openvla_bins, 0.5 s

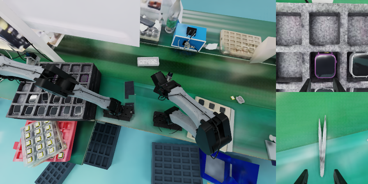R 168 -14 754, 18 -4 98, 89 42 -15, 41. L -551 -89 651, 2 -3 100, 100 2 -2, 35. Camera 765, 0 -35 -94

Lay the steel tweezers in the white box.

137 122 157 128 128 128 107 128 129 129 128 128 128 94
